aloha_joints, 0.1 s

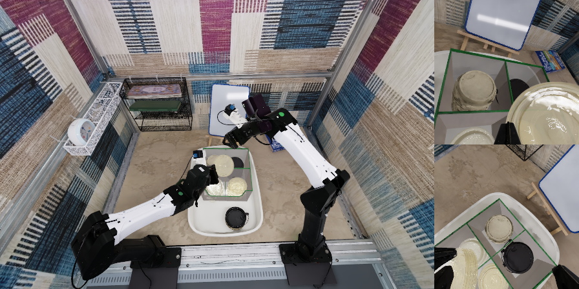R joints 33 107 126 -68 -12 -10, 380 -23 327, 42 52 -75, 74 -67 -5, 92. L joints -48 70 42 3 -22 -36, 305 63 213, 83 -38 -41, -20 -89 41, 2. Camera -138 43 891, 64 0 -77, -3 -100 -2
[-0.836, 1.223, 0.741, 0.046, -0.381, -0.631, 0.02, 0.576, 1.873, 2.201, -1.182, -0.206, -0.170, 0.99]

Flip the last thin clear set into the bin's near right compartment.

[-0.709, 1.316, 0.705, 0.476, -0.254, -0.597, 0.00, 0.531, 1.873, 2.198, -1.151, -0.352, -0.109, 1.00]
